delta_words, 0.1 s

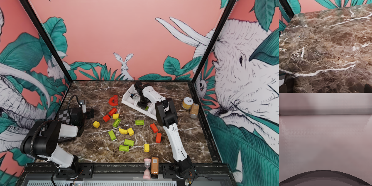R 47 861 567, 8 99 11, 51 -14 85, 41. L -397 805 504, -21 42 88, 97 20 14, 91. Camera 887, 1 77 63, 100 -1 0

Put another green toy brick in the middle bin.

R left 3 up 30 away 2 tipaway 2 tipleft 1 open 15 L right 0
